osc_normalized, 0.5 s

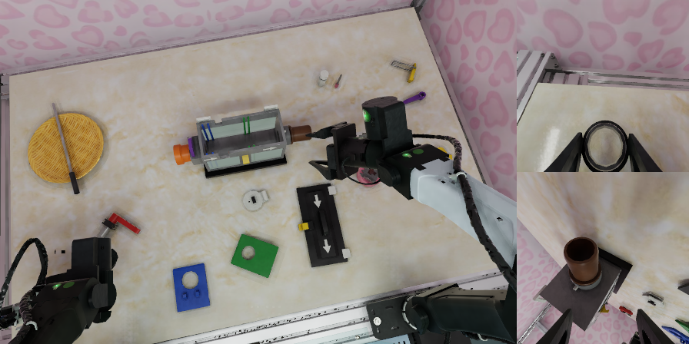R 372 -167 92, 45 57 -69, -85 2 -53, 59. L 174 435 64, 5 85 -52, 100 1 10, 41. Camera 156 3 767, 27 -6 -96, -21 -98 0

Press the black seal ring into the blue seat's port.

[-0.131, 0.033, 0.067, 0.083, 0.244, 0.040, -0.26, 0.224, -0.285, 0.109, -0.100, -0.152, -0.217, 0.36]
